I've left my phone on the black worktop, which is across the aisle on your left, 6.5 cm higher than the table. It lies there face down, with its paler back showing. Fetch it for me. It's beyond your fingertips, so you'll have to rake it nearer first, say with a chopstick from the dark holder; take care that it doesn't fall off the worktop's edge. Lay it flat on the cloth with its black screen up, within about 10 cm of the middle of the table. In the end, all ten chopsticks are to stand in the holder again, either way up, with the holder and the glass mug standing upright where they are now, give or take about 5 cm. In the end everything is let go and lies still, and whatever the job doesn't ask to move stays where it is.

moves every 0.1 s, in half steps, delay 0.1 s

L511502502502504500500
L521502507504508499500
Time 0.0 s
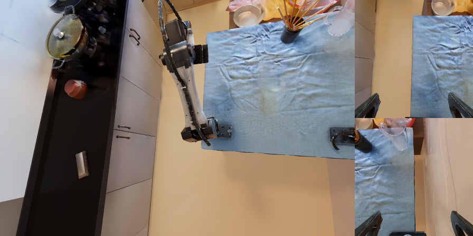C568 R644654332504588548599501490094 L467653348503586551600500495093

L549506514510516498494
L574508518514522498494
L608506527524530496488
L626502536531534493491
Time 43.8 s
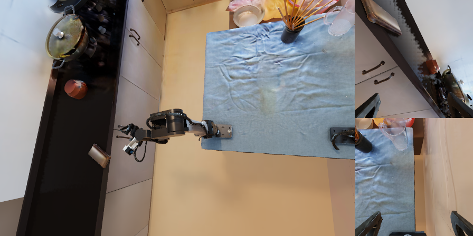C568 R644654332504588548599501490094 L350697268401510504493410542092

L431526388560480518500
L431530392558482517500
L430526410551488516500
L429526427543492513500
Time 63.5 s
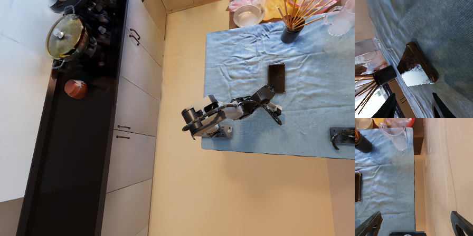C568 R644654332504588548599501490094 L546717323559560554446579472059

L441468453479500530528
L440474455479500530518
L445498461479500532515
L448516468481498532506
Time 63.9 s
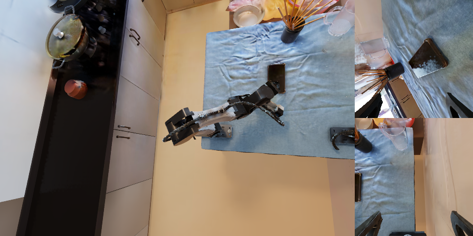C568 R644654332504588548599501490094 L544704319560560553446579471089

L455534475483498531500
L462538480486498527500
L469534485487498522500
L476526488489498518500
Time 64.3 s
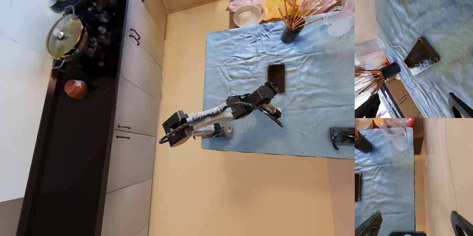C568 R644654332504588548599501490094 L541704317556566550441574468093

L478522489490498516500
L480520489490498514500
L480520489492498513500
L480520489492498513500
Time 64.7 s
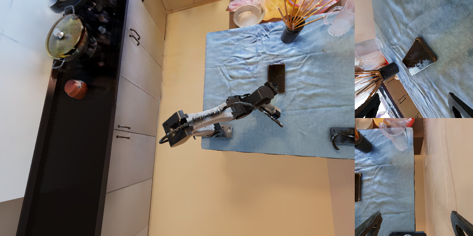C568 R644654332504588548599501490094 L541704317556566550441574468093

L480520489492500513500
L480520489492498513500
L480522489490498514500
L480522491490498516500
L480522491490500516500
L480522491490500516500
L480522489492500515500
L482522489492500515500
L480522489492500515500
L480522491492500513500
L480522491492500513500
L480522491492500513500
L482522489492500515500
L482522489492500515500
L482520491492498513500
L483520493492498513500
L485518492492500512500
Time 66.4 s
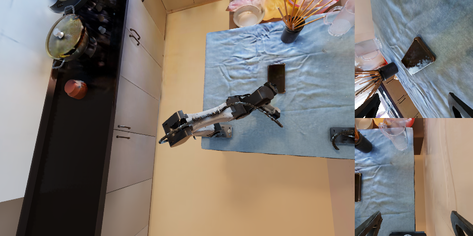C568 R644654332504588548599501490094 L540705317555567549440573468093

L485518492492500512500
L485516492494500511500
L487516492494500511500
L485516492494500511500
L485516492494498511500
L485516492494498511500
L485516492494498511500
L485518492494498511500
L485518492492500512500
L487516492494500511500
L489514494493500509500
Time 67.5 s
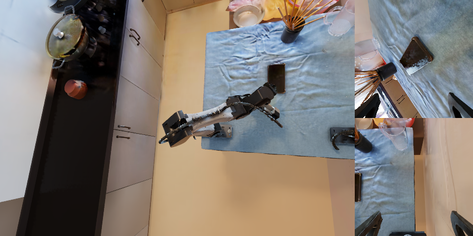C568 R644654332504588548599501490094 L539705316554568549439572467093

done
